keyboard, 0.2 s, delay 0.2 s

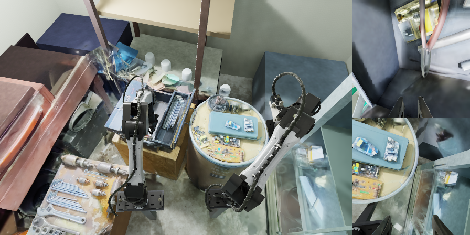R 373 698 385, 20 89 42, 97 -24 6, 47. L -148 1021 549, 5 94 -33, 33 29 90, 19. Camera 1135, -1 85 53, 100 1 0

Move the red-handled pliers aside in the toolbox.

L> f10
